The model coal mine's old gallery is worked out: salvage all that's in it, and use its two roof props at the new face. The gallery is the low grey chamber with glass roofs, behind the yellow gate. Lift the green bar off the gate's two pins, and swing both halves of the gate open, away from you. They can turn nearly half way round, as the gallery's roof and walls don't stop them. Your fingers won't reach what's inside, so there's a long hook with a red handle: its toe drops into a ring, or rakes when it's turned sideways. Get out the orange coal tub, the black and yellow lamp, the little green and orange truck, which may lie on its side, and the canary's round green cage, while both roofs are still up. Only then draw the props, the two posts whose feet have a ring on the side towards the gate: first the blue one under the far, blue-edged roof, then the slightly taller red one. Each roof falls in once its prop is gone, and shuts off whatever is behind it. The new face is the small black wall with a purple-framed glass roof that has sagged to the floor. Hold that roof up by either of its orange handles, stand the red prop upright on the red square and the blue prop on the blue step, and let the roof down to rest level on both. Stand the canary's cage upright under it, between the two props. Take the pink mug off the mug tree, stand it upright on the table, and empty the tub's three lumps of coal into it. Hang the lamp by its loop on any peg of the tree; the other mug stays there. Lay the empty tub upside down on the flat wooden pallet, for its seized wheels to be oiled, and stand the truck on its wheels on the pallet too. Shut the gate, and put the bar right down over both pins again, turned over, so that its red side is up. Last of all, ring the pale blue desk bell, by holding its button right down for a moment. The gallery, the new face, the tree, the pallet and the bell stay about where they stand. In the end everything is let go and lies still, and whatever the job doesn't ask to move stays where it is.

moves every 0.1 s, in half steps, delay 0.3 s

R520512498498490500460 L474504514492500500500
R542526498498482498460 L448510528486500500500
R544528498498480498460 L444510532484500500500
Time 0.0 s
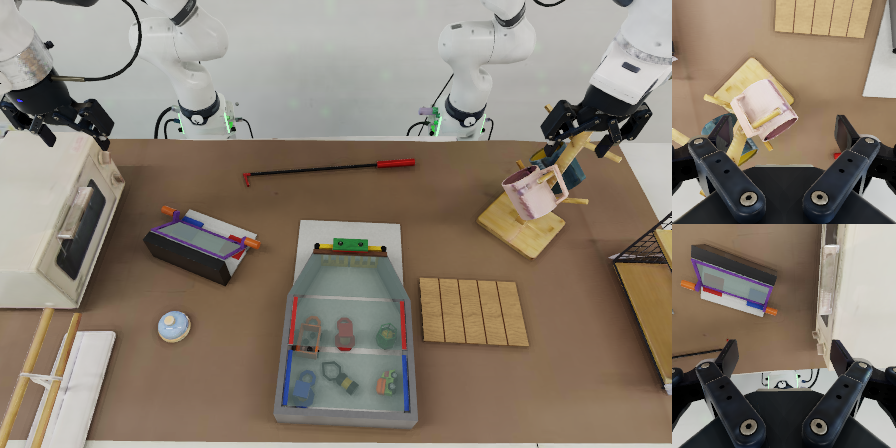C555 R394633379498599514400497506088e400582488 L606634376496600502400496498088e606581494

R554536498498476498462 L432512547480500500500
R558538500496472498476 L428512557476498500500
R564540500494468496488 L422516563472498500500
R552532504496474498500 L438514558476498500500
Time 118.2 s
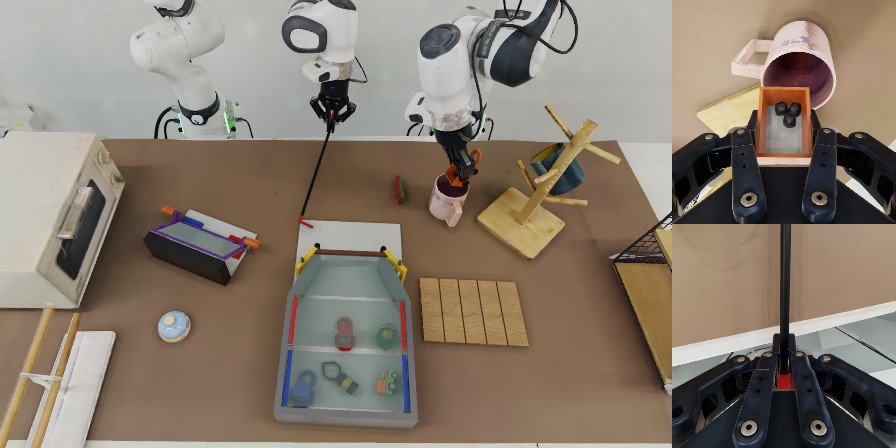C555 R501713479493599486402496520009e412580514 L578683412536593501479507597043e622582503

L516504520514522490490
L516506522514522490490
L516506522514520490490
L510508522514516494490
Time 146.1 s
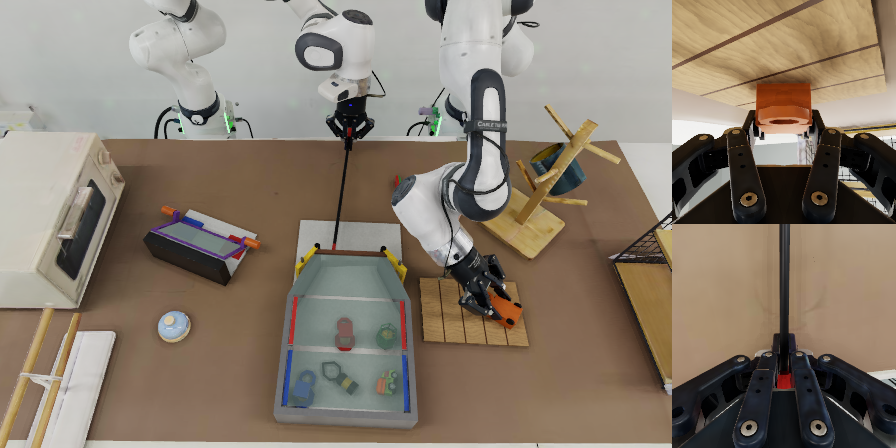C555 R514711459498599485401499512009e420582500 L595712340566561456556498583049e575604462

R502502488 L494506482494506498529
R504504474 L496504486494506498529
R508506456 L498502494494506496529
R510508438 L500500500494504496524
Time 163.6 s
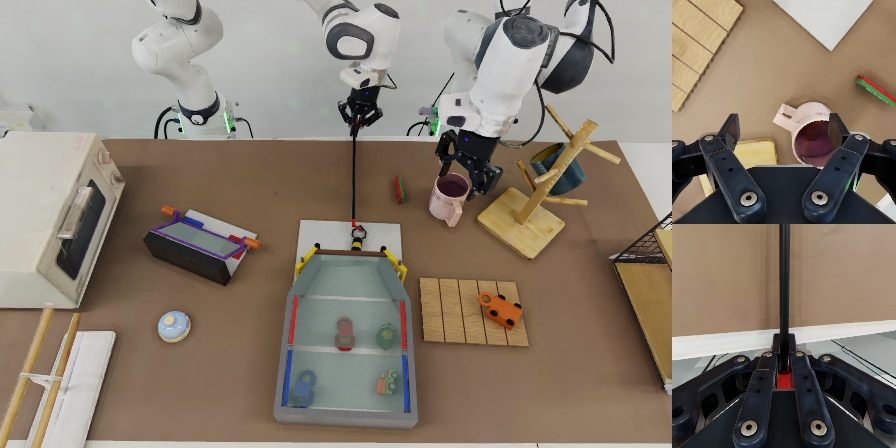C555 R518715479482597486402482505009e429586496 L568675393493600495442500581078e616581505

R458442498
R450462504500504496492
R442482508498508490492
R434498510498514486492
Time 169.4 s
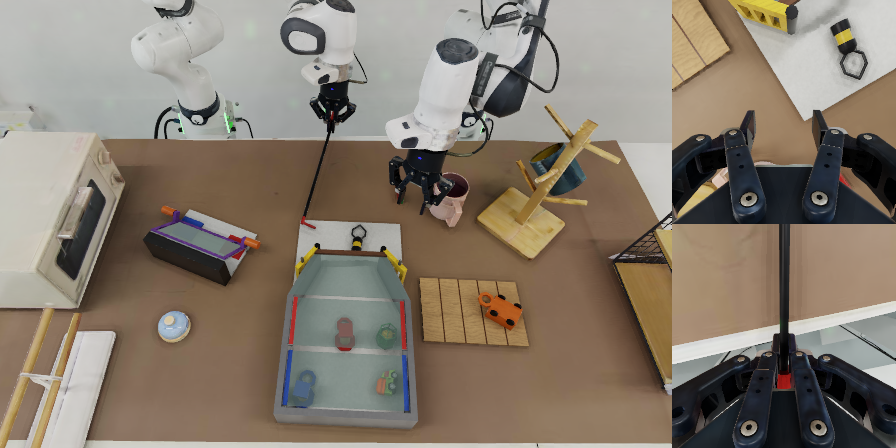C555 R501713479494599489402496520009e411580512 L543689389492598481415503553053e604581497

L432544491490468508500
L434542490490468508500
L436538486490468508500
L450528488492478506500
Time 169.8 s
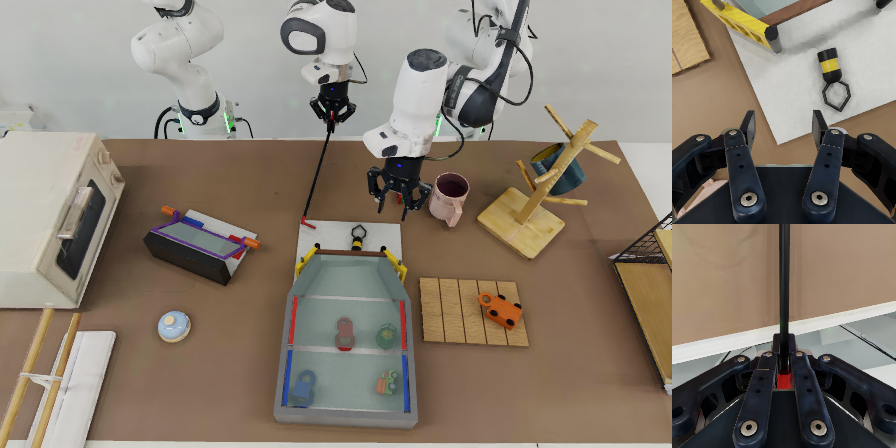C555 R501713479494599489402496520009e411580512 L534695389493597476408503539053e598582494

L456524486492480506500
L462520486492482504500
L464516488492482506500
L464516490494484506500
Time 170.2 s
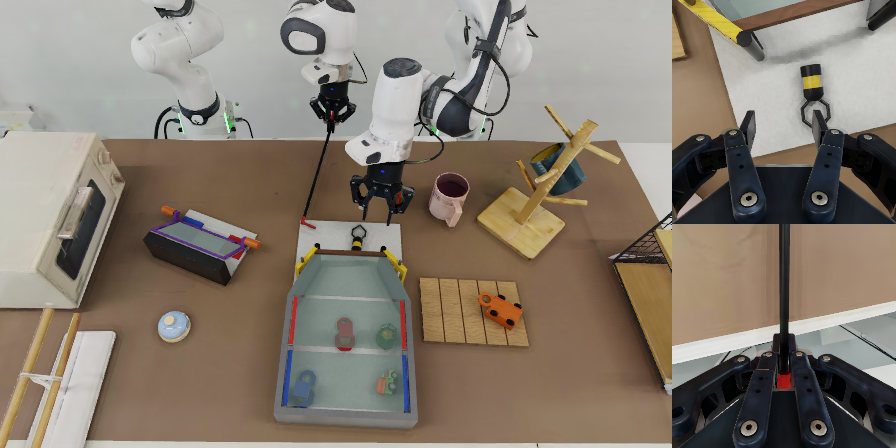C555 R501713479494599489402496520009e411580512 L526700388494596471404502527053e593583490

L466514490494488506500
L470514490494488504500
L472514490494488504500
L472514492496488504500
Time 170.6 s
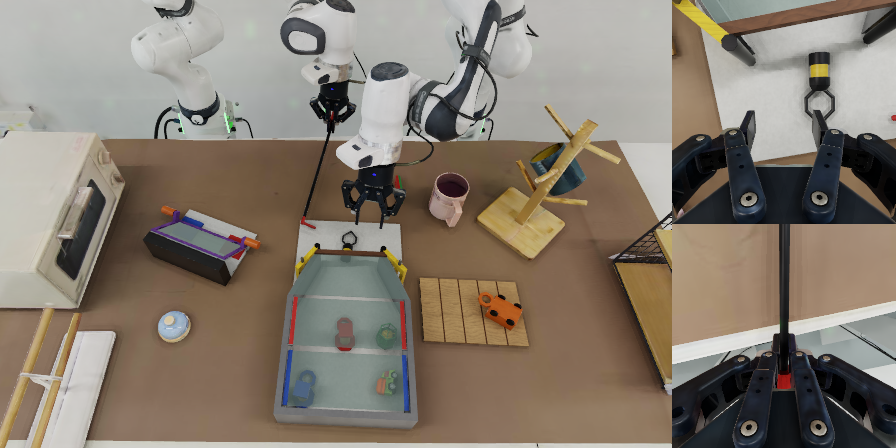C555 R501713479494599489402496520009e411580512 L523702387495595469402502520053e590585488

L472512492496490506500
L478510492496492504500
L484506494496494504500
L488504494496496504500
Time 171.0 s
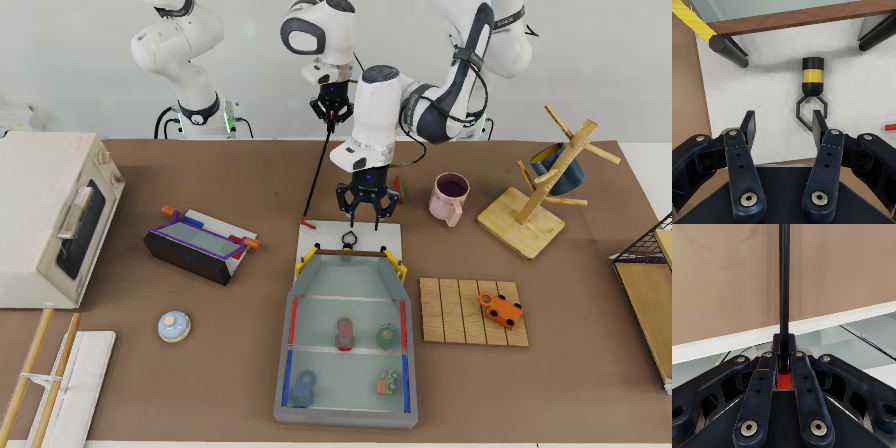C555 R501713479494599489402496520009e411580512 L520703387496595468401502517053e588585487

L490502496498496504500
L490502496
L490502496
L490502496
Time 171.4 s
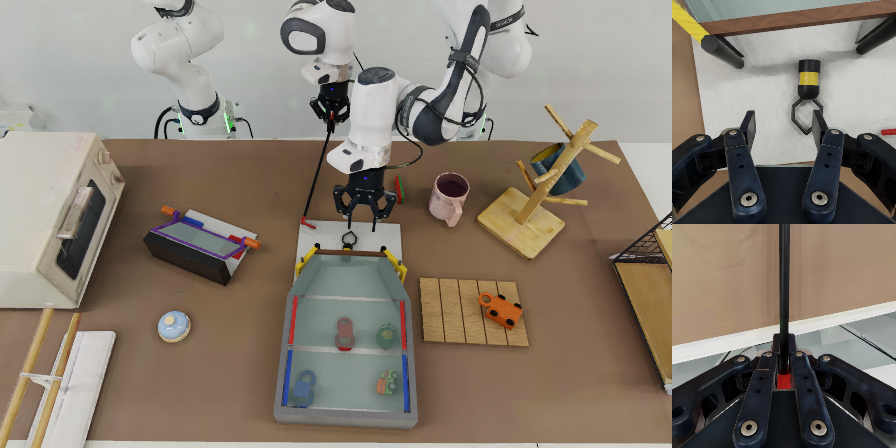C555 R501713479494599489402496520009e411580512 L519704386496594467401502516053e587586487

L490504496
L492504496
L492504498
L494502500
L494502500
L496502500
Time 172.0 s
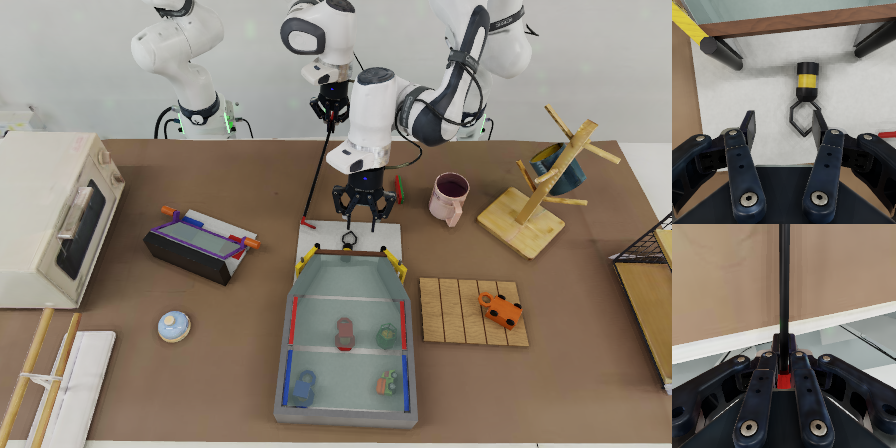C555 R501713479494599489402496520009e411580512 L519704386496594467401501514053e586586487

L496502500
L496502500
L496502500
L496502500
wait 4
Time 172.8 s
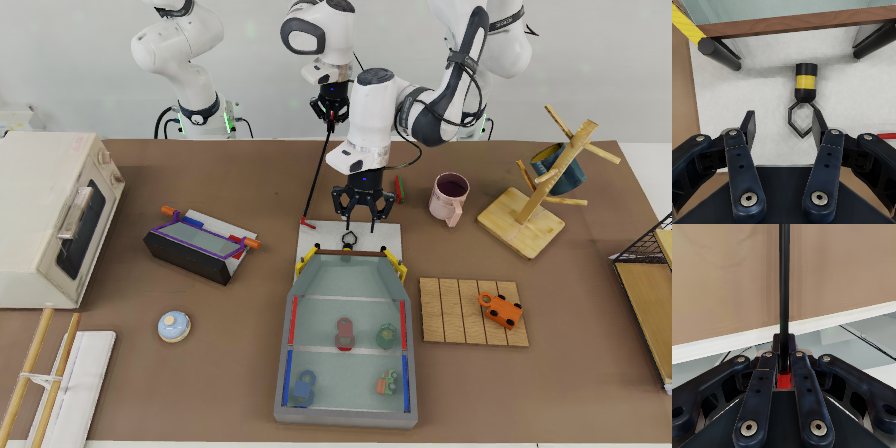C555 R501713479494599489402496520009e411580512 L518704386496594467401500514053e586586486

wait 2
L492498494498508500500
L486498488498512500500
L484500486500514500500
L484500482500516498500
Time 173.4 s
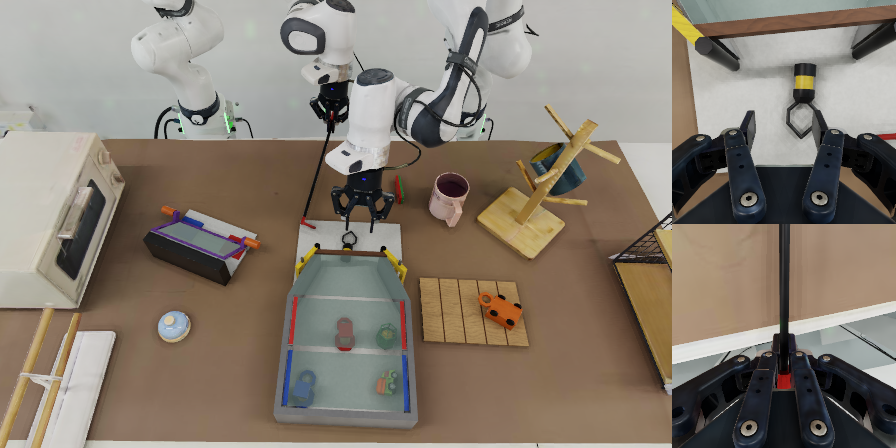C555 R501713479494599489402496520009e411580512 L518704386495594466401500514053e586586486

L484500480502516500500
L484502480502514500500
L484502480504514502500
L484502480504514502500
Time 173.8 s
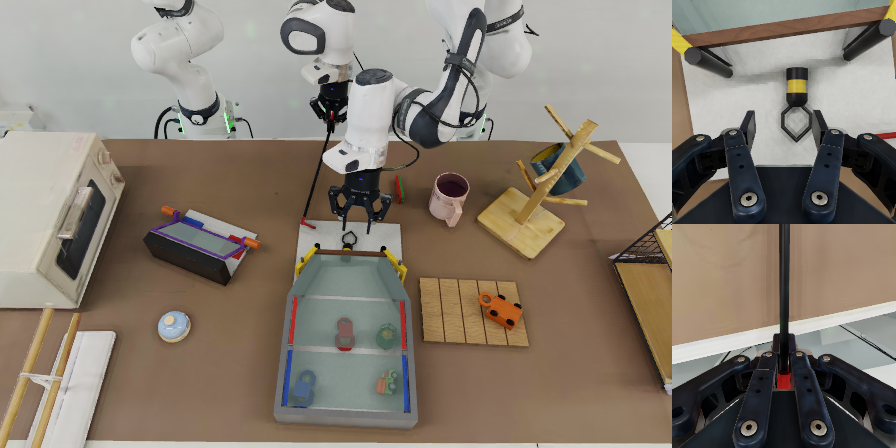C555 R501713479494599489402496520009e411580512 L516704385494594465402501520053e585587486

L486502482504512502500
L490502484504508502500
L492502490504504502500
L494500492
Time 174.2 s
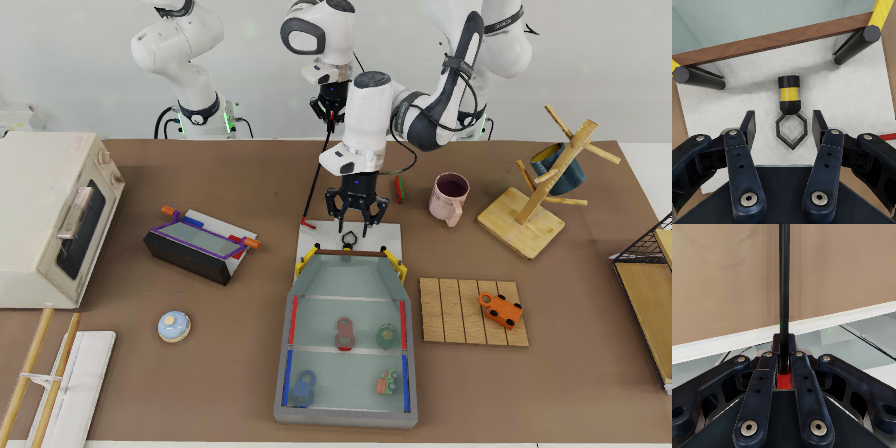C555 R501713479494599489402496520009e411580512 L514704383492594466403502526053e584587484

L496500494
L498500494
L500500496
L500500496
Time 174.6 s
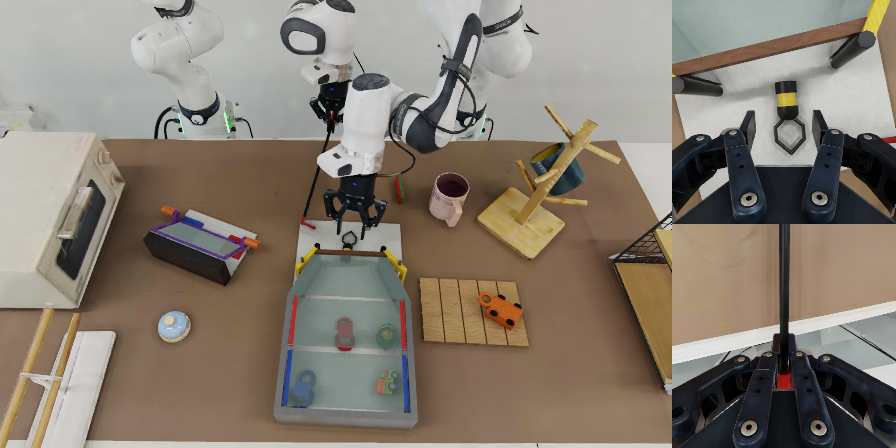C555 R501713479494599489402496520009e411580512 L513704382492594466404502527053e583588484

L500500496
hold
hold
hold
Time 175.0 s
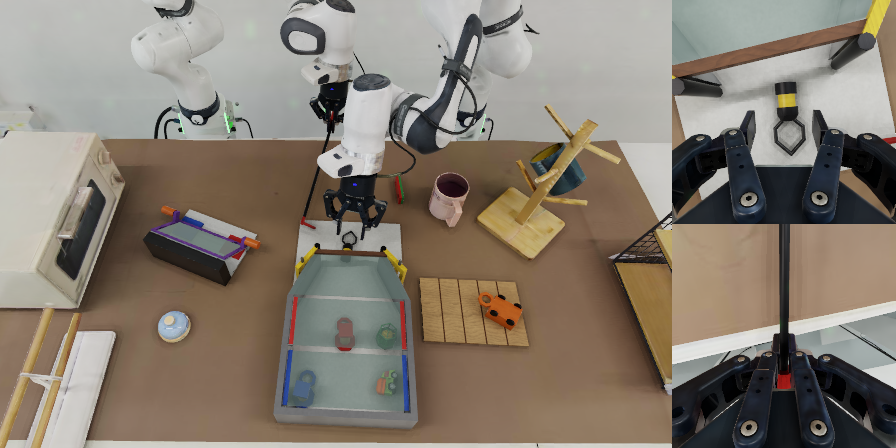C555 R501713479494599489402496520009e411580512 L513704382492594466404501527053e583588483

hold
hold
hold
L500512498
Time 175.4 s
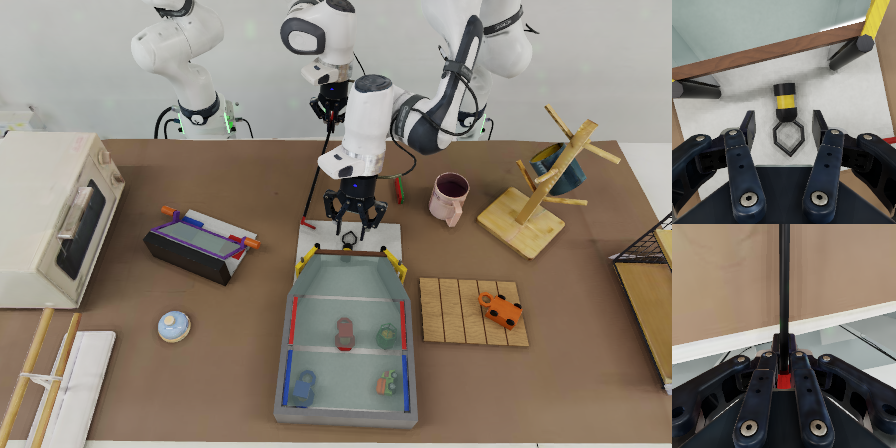C555 R501713479494599489402496520009e411580512 L513704381491594467404500528053e583588483

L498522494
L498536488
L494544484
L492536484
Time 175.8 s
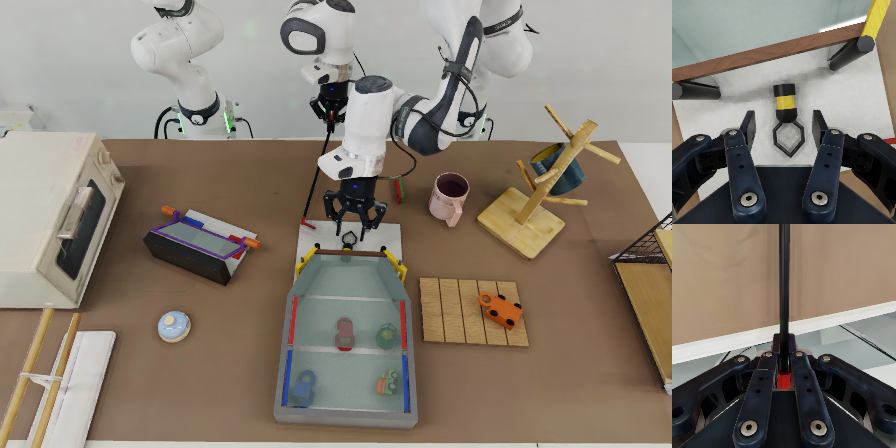C555 R501713479494599489402496520009e411580512 L513706381491594468404500528053e582589482

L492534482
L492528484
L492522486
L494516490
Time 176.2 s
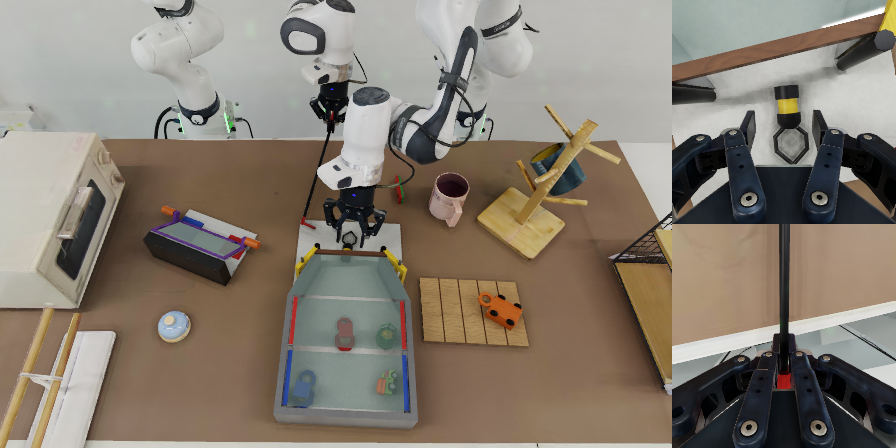C555 R501713479494599489402496520009e411580512 L513711380492595469404501527053e579591479

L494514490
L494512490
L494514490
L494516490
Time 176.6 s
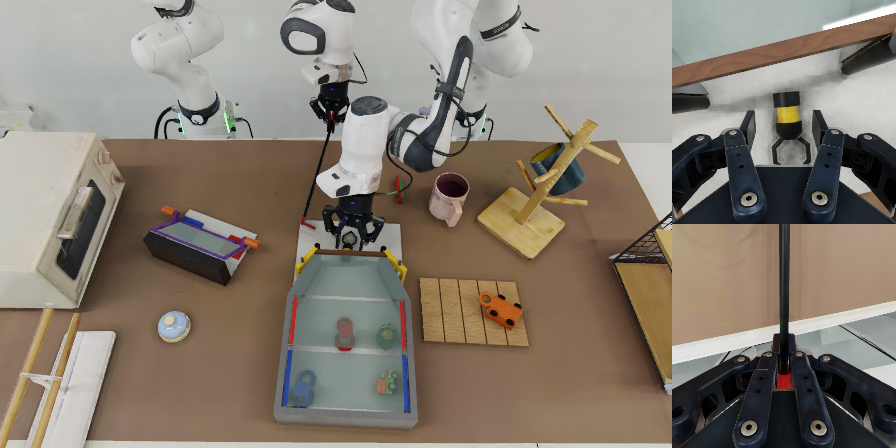C555 R501713479494599489402496520009e411580512 L512714378492595468404501527053e577592478

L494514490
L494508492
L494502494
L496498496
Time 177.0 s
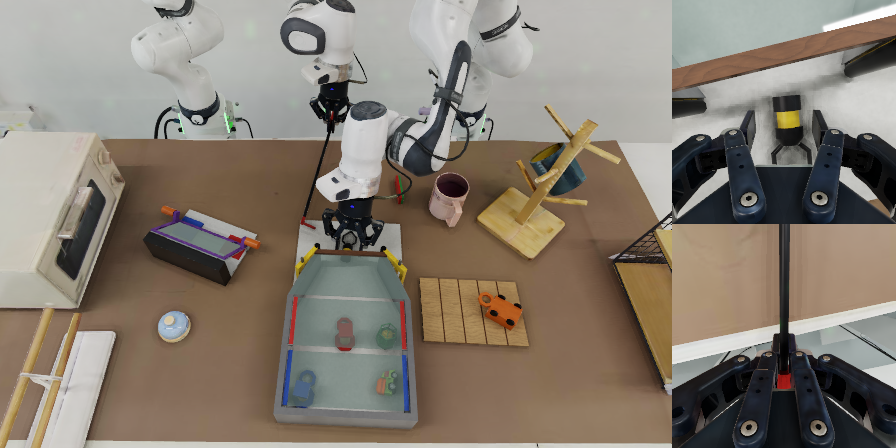C555 R501713479494599489402496520009e411580512 L512717378492595469404501527053e576593476

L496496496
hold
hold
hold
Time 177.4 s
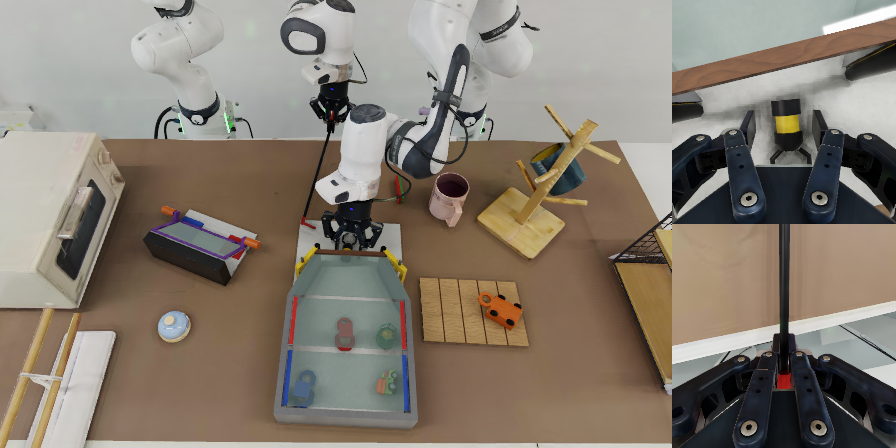C555 R501713479494599489402496520009e411580512 L512717377492594468404501527053e576594476

L498500500498502502460
L500500500498502502460
L500502502498500502460
L502502504500500500463
L502502504500500500476
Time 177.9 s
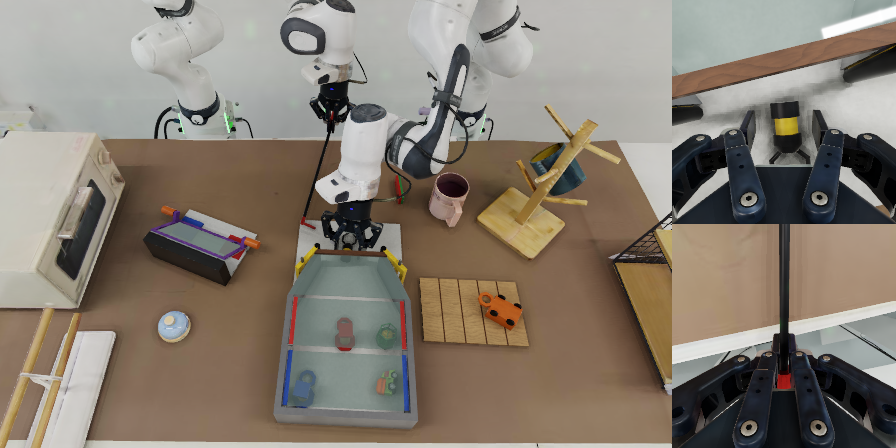C555 R501713479494599489402496520009e411580512 L511717376491594467404500528031e576594476

L502502504500500500476
L502502504500500500476
L502502504
L502502504
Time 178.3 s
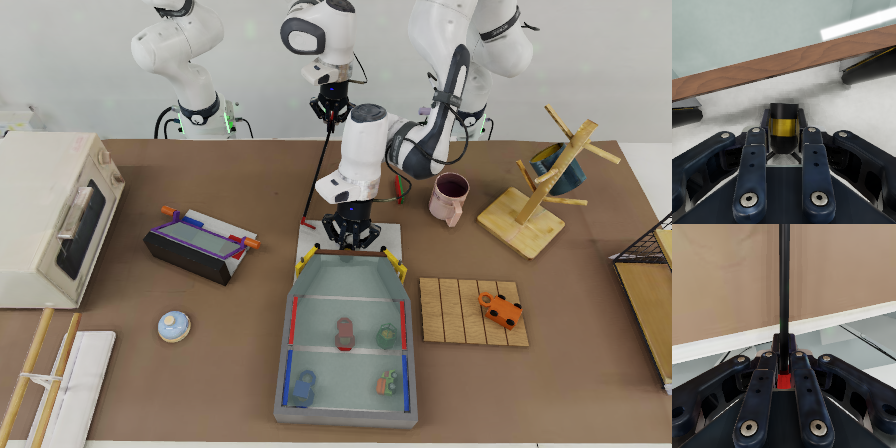C555 R501713479494599489402496520009e411580512 L511717376490594467404500528024e576594476

L502502504
L502502504
L502502504
L502502504
L502502504
L502502504
L504502504
L504502504
L504502504
L504502504
L504502504
L504502504
L504480512
L506460518
L510426530502506496490
L518396542504512494490
L530384548510526488490
L542388550514538482490
L552402550516544480490
L552418546518546480490
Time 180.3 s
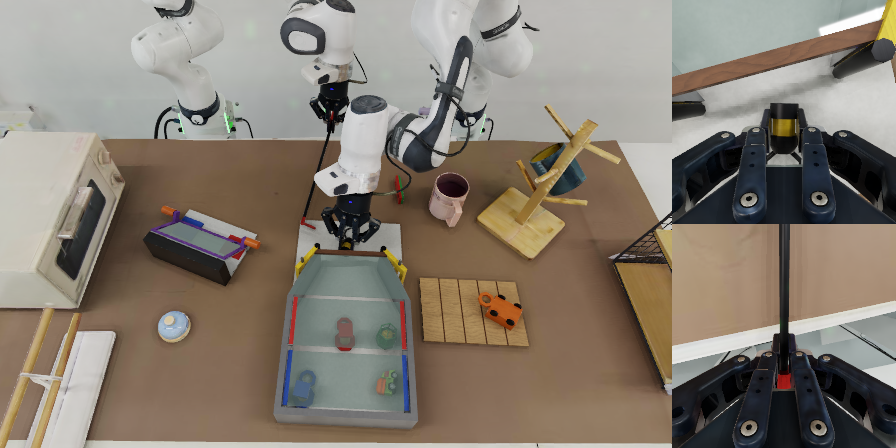C555 R501713479494599489402496520009e411580512 L511709379491595469406502533024e580591479

L550428546518548480490
L546432544518548480490
L544430542518548480490
L542426540518548480490
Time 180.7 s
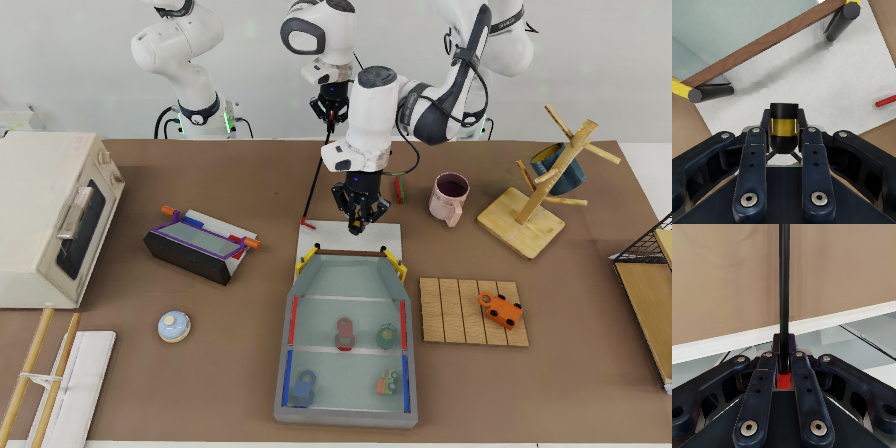C555 R501713479494599489402496520009e411580512 L518697386495598478417508555024e587586486

L540422540518548480490
L542422540518548482490
L544422540518548480490
L546422540518548480490
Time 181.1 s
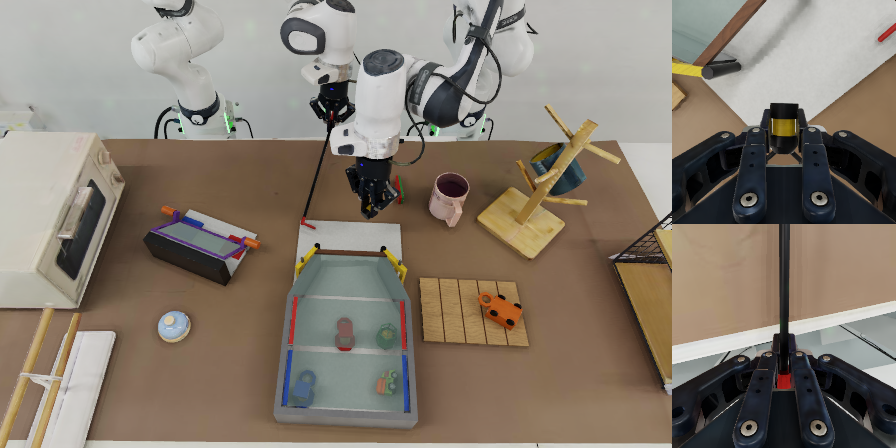C555 R501713479494599489402496520009e411580512 L525690392502599487435511575024e592584490

L552422540516548478490
L556420538514548476490
L564420538510548472490
L572420537506548468490
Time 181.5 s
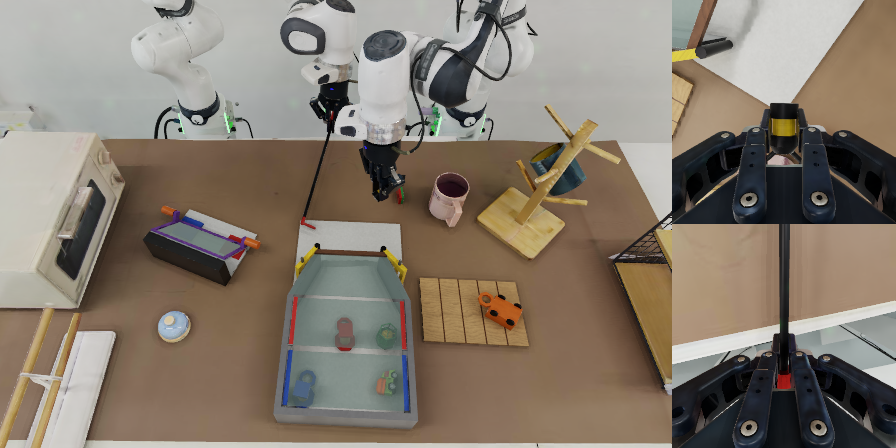C555 R501713479494599489402496520009e411580512 L532681399511599497460507591024e595582494

L578420539502546466490
L582420539502546464490
L588420541498544462490
L592424543496542462490
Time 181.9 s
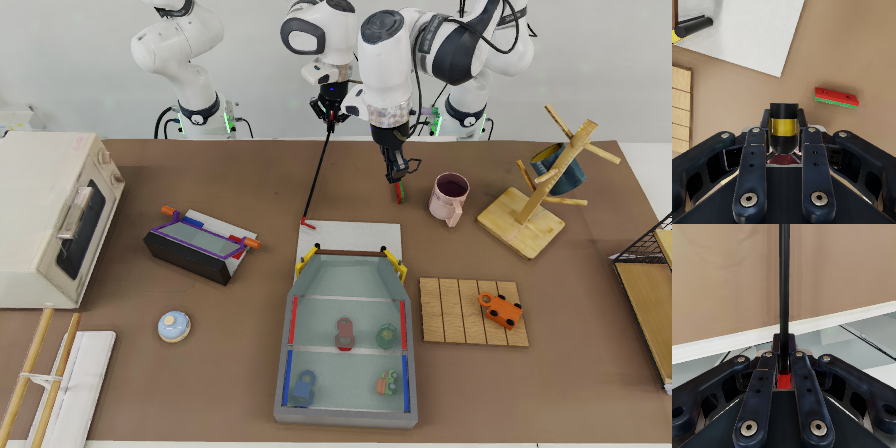C555 R501713479494599489402496520009e411580512 L539675404522598499481505598024e598581497

L572442535496530472490
L576446537494530472490
L586446535490532468490
L576452529490526472490
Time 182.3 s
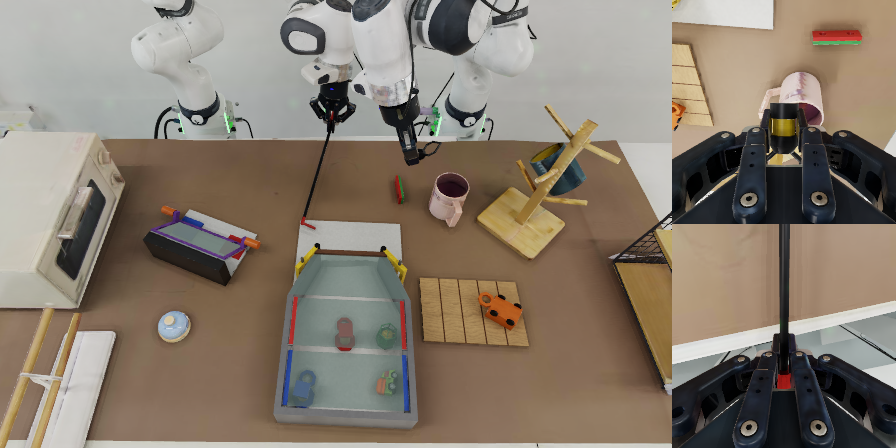C555 R501713479494599489402496520009e411580512 L549666410537593494503505600024e602580502

L582448535488526470490
L588444535486528468490
L580448529486524472490
L586446533484526472490
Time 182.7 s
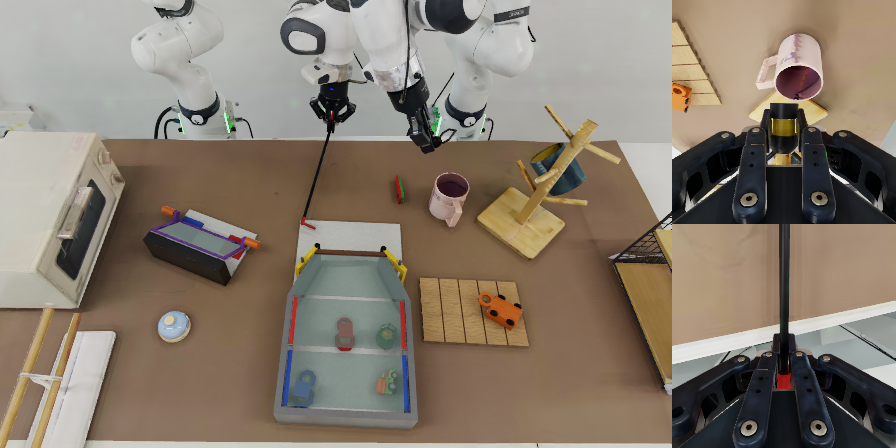C555 R501713479494599489402496520009e411580512 L557662414547587487518505598024e607580508

L592444533482528470490
L584448529484524472490
L588446533484526472490
L592442533482528470490
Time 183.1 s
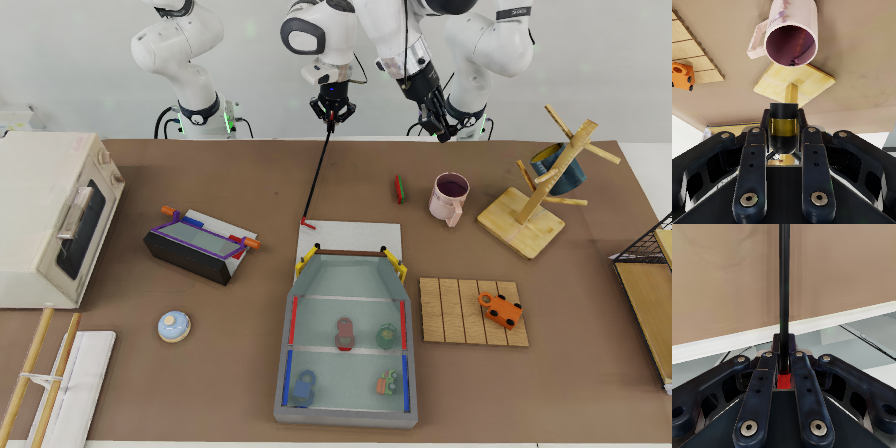C555 R501713479494599489402496520009e411580512 L567658418556579477531505595024e614580515

L584446527482524472490
L588444531482526472490
L592442531480528470490
L582446527482524474490
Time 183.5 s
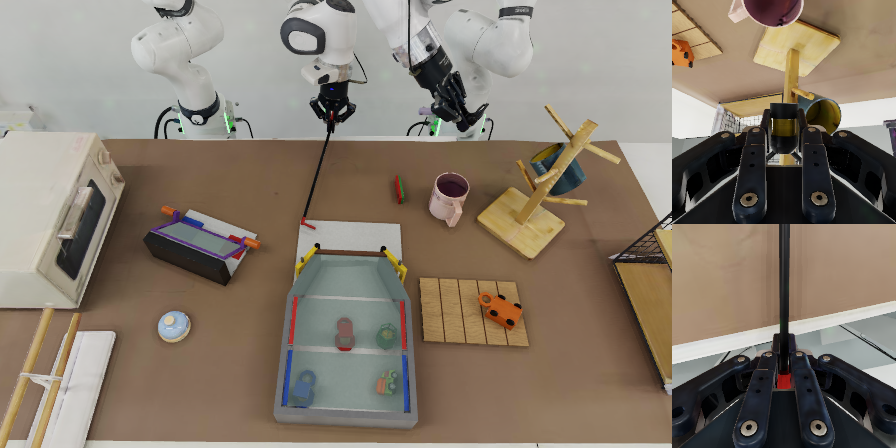C555 R501713479494599489402496520009e411580512 L577653422563570466544504590024e622583523

L590446527482526474490
L596444525482528472490
L588448521482524474490
L582464507484520482490
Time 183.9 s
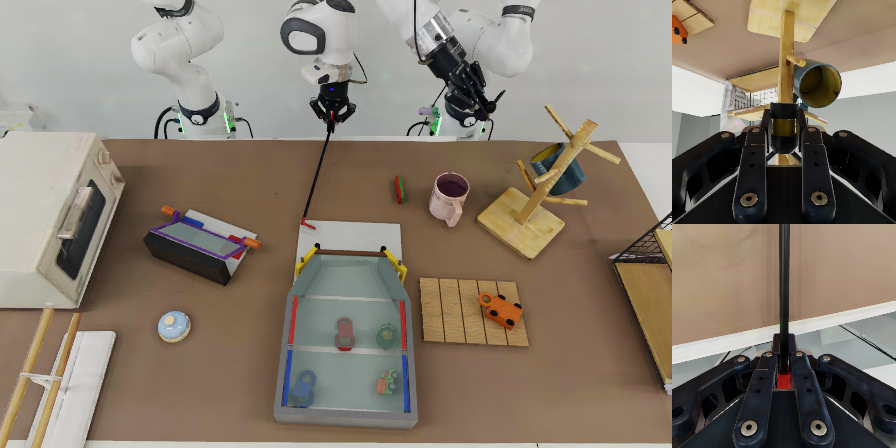C555 R501713479494599489402496520009e411580512 L589648426568557453556501583024e633588533

L572478491486514488490
L562486480488510492490
L550492472490506498490
L540494468492504500490
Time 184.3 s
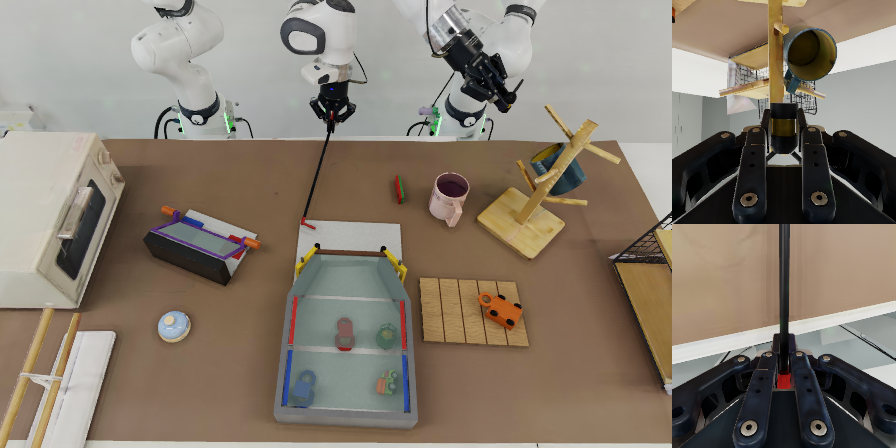C555 R501713479494599489402496520009e411580512 L599646427569548445563497577024e642594539

L534492468492504502490e530520500
L530488472492502502490e528518500
L528486474492502502490
L526486476492502502490
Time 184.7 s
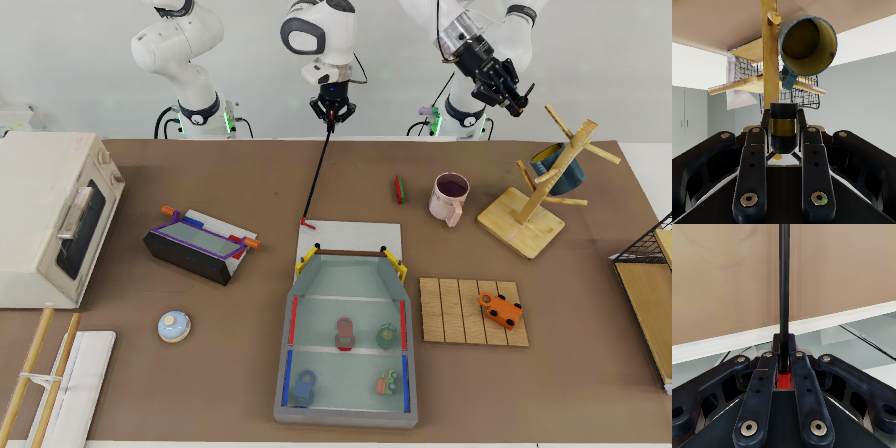C555 R501713479494599489402496520009e411580512 L603648424568547444565497576024e645596540

L524486476492502502490
L524486476492502502490
L522484480492502502490
L518482484492502502490
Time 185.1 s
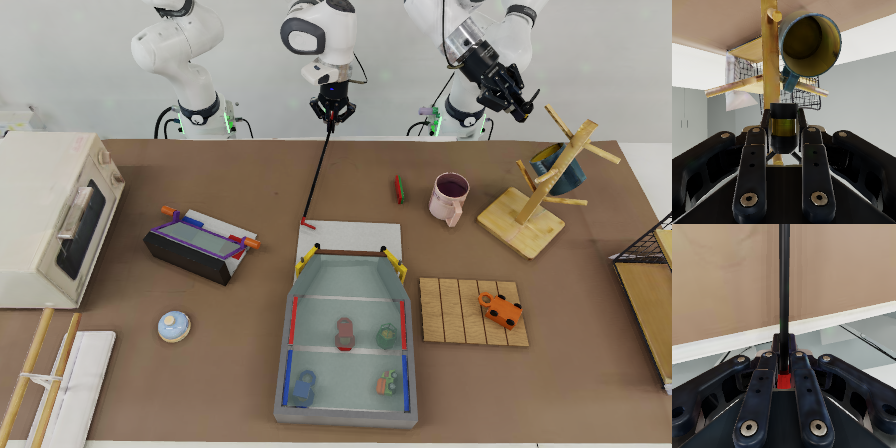C555 R501713479494599489402496520009e411580512 L605649422568547444565497576024e646596540

L516480486492502502490
L516478486492502502490
L516478486492502502490
L516478488492502502490
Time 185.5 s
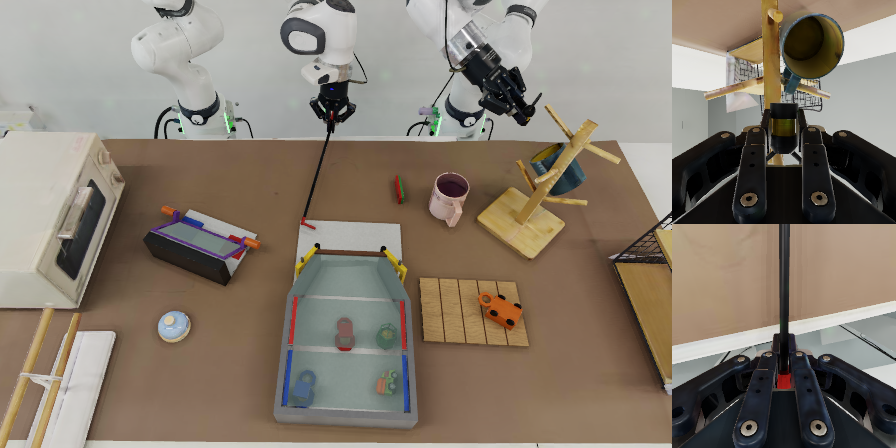C555 R501713479494599489402496520009e411580512 L605650422568547444565496576024e646596539

L516478488492502502490
L516478488492502502490
L516478488492502502490
L516478488492502502490
L514482492492500504490
L510486496494500504490
L506492500
L502496500
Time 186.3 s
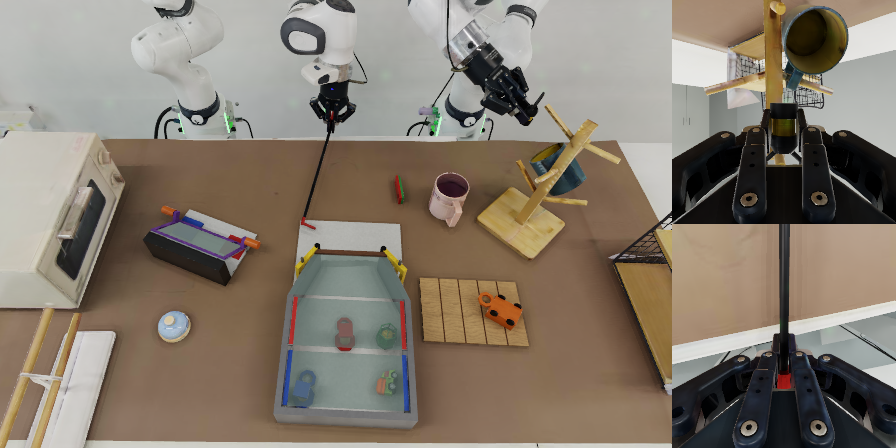C555 R501713479494599489402496520009e411580512 L607648420568546442565498576024e647597540

hold
hold
hold
R502498500e498500500
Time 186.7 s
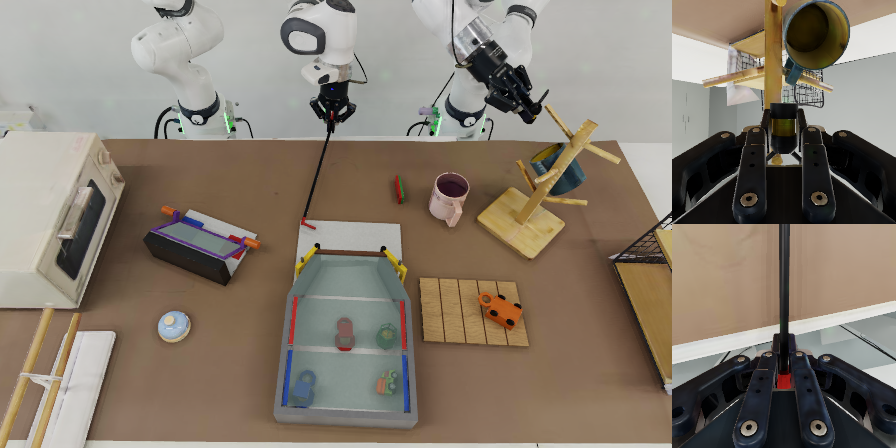C555 R501713479494599489402496520009e411580512 L607647420567546442565500576024e648598541

R504496496500498498492e498500496
R510492492502496496492e496500490
R516488486502494496492e496498482
R522486480502490494492e496500474
R526486474502488494492e498500468
R526488468502486494492e500500464
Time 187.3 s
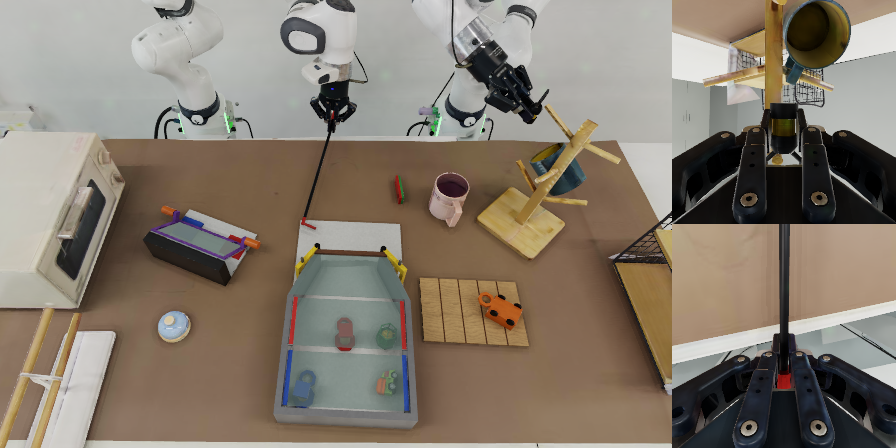C555 R502712479495599490402497520009e411580511 L607647420567545442565500576024e648598541

R528490464500484494492e504502462
R528494460500482494492e508502462
R528498456498482494492e510504462
R526502454498482494492e514504466
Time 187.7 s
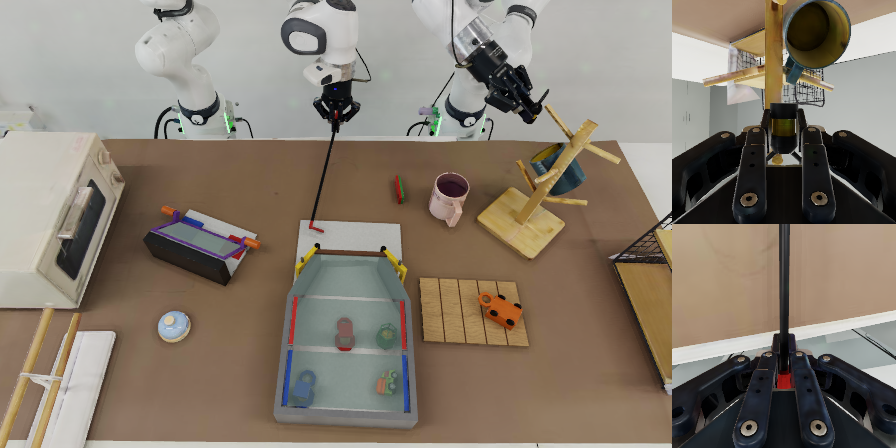C555 R506709475498600492401500517009e410580507 L607647420567545442565500576024e648598541

R524504452496482494492e516504468
R522504452496482496492e516506474
R520504454494484496492e516506478
R518504456494484498492e516504482
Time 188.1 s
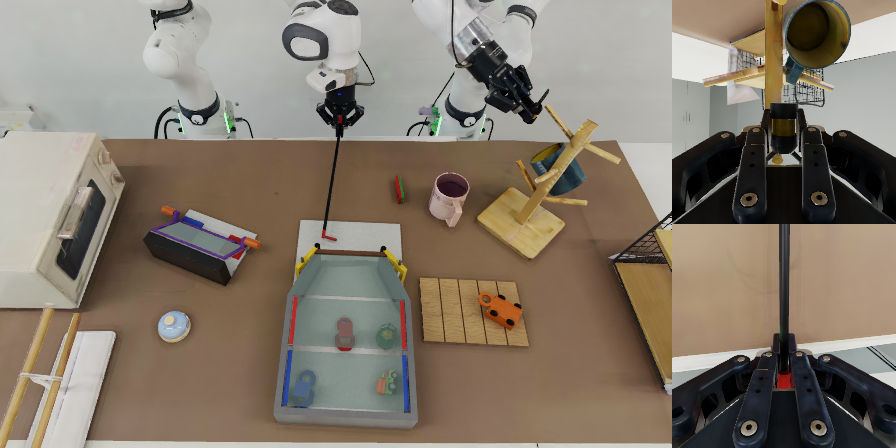C555 R508709468501600492400501510009e412580501 L607647420567545442565500576024e648598541

R518504462492486498492e514504486
R516502468494486498492e512504490
R514502478494488496492e508502494
R512500486496490496492e504502498
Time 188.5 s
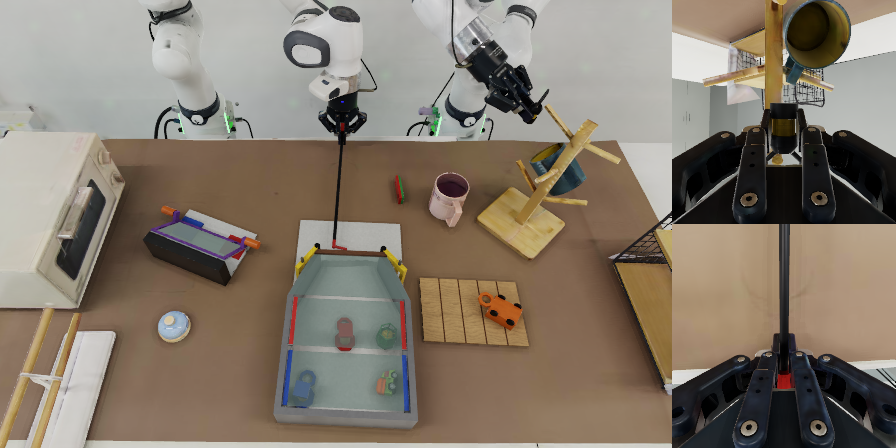C555 R510709462501600491400501506009e413581499 L607647420567545442565500576024e648598541

R508500492496492496492
R506500494496494496492
R506498494496494496492
R506498494498494496492
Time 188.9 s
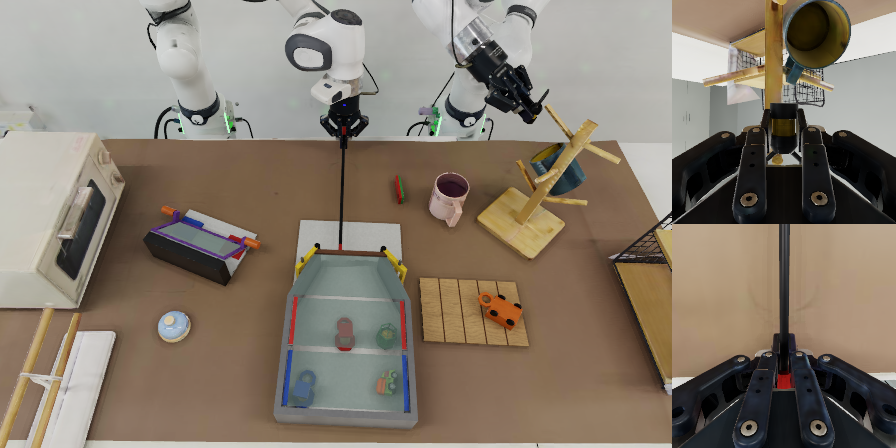C555 R510710460501599490400501504009e415581498 L607647420567545442565500576024e648598541

R506500496498494496492
R506500496498494496492
R506500496498494496492
R506500496498494496492
R506500496498494496492
R504500496
hold
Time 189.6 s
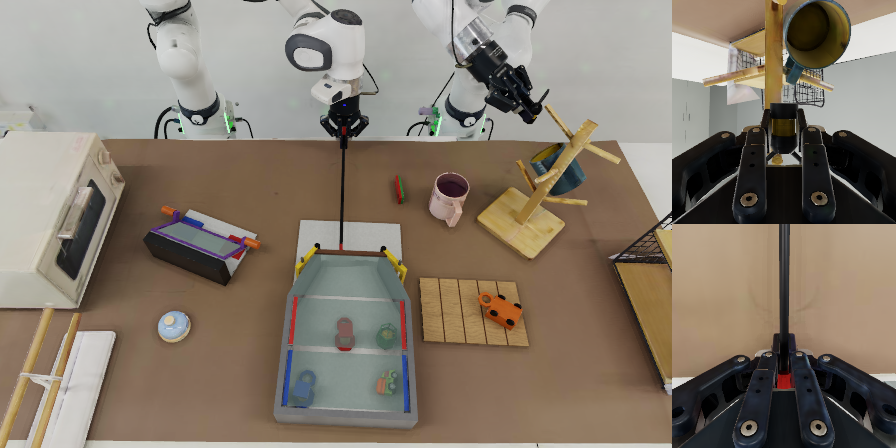C555 R511710460501599489400502503009e415581498 L607647420567545442565501576024e648598541

hold
hold
R496502500
R496502500
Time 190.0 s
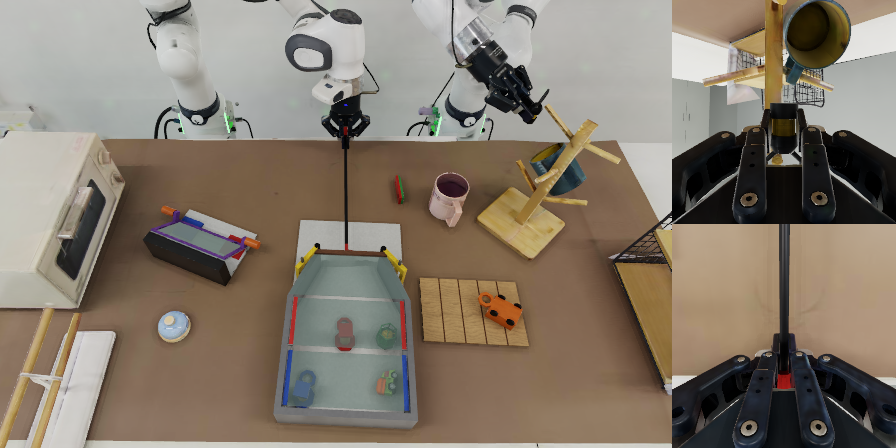C555 R512709459503599489400503501009e415581498 L607647420567545442565501576024e648598541

R496502500
hold
hold
hold
hold
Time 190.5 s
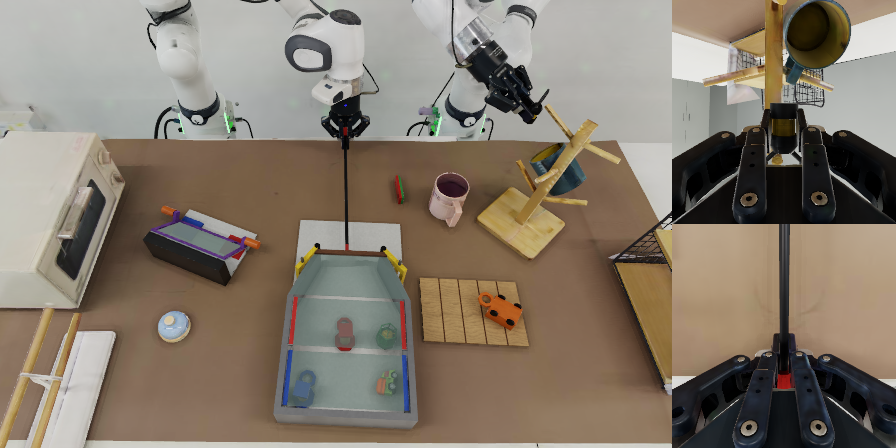C555 R511710459503599489400503501009e415581498 L607647420567545442565501576024e648598541

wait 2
R500500490 L502502496
R500504478 L504504494
R500508460 L508506490
R500514448 L508508486
R512514438500502506492 L510508484
R525514432502504512492 L510508484
R540508436502506516492 L512508482
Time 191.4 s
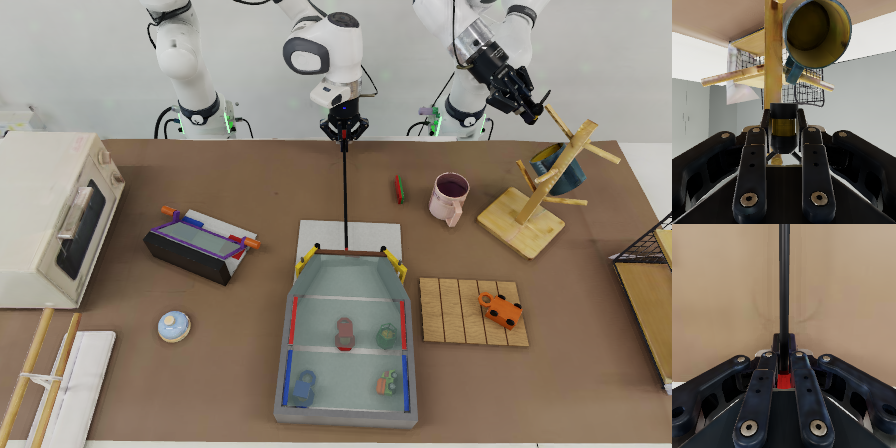C555 R510710455503599488400503500009e416582497 L608648419567545442565500576024e648598540

R548506438500506520492 L512508482
R554504446500506522492 L512508482
R554502452502506522492 L514508482
R550502454502504522492 L512506484
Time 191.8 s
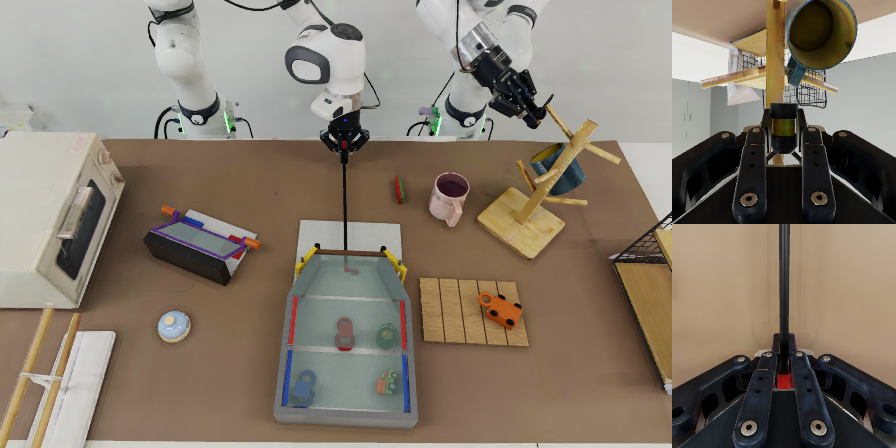C555 R512711445499599488400499501009e423583498 L610649417567546441566501575024e649599540

R546500456504504524492 L510504488
R540500456504504524492 L508502492
R538500458504504524492 L506502494e490490496
R532500458504504524492 L506502494e490490494
